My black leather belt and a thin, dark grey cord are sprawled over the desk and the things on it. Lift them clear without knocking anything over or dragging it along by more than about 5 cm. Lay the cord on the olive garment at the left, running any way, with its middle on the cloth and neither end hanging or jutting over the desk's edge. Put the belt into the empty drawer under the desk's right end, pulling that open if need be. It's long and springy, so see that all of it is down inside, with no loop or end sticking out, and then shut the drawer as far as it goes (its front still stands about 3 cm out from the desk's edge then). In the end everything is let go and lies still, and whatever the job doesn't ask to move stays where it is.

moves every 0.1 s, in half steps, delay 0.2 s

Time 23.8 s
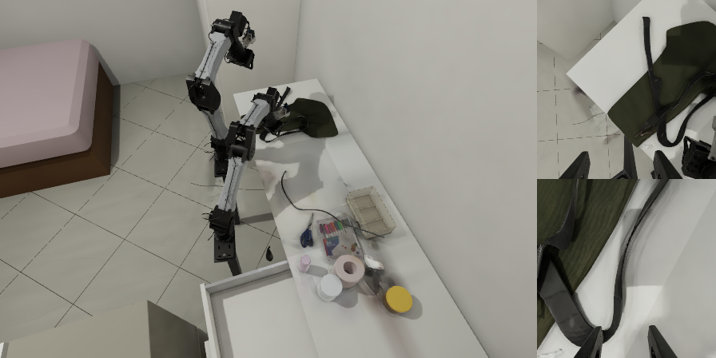C556 R510749487523595520567499426039 L476685527524587543588500452050

R498546512495504505500
R495560513494506509500
R491560506492506511500
R490536500494504509500
R490522500497502507500
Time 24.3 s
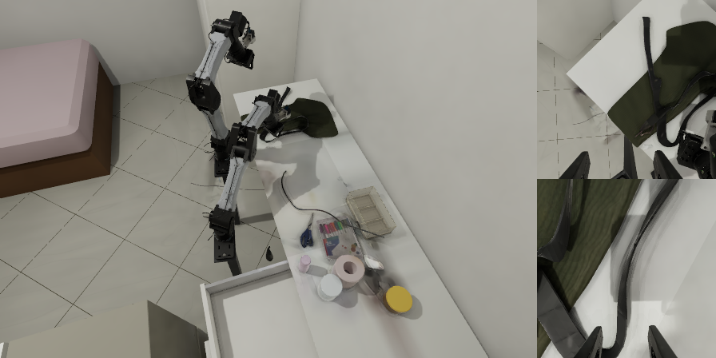C556 R511756489522596518566499425039 L476685527524587543588500452050

R488516498497500506500
R490520500
R488520498497498506500
R490522498
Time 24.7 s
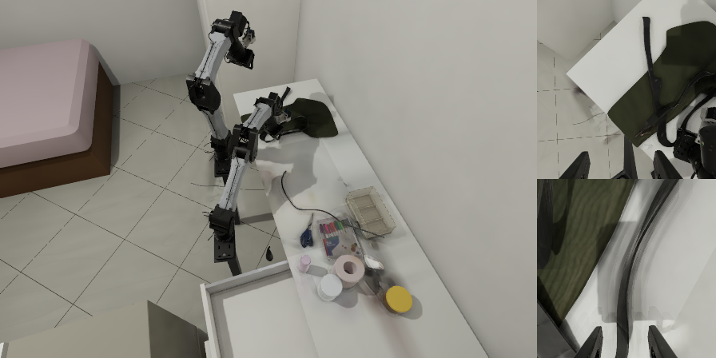C556 R511760490522596516564498423039 L476685527524587543588500452050

R490522500
R490526500
R489532496497498506500
R489534494497498506500
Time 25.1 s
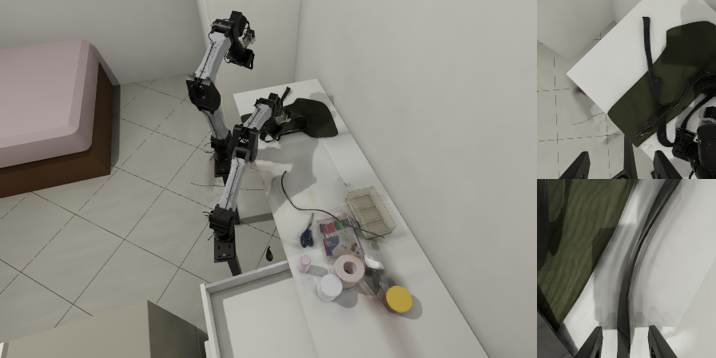C556 R511761490522596516564498423039 L476685527524587543588500452050

R489528494497498506500
R488520498
R488520498497498506500
R491518496497498506500
